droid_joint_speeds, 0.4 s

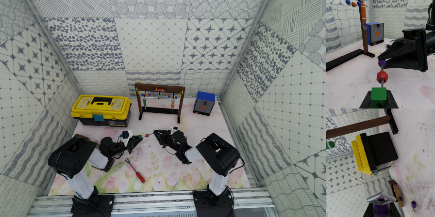R joints 35 104 30 62 -12 99, 339 -16 119, 65 73 -20, -29 0 -96, 16. L joints -19 103 17 82 43 4, 300 81 130, 47 -88 -5, -88 -48 1, 16. Camera -97 -28 876, 64 -4 -77, -4 -100 2

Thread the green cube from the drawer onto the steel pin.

[0.00, 0.00, 0.00, 0.00, 0.00, 0.00, 0.99, -0.02, -0.04, -0.04, 0.00, -0.04, -0.01, 0.97]
